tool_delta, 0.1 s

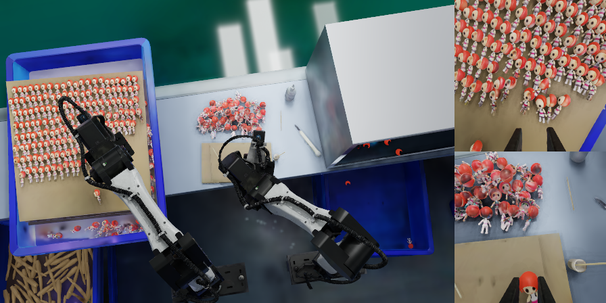R 78 1341 304, 7 77 64, 99 0 -11, 17. L -302 1213 293, -28 89 35, 81 3 59, 22. Camera 1413, 0 97 23, 100 0 0

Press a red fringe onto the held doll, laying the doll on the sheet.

R502497521496503511499 L453506533497480500499
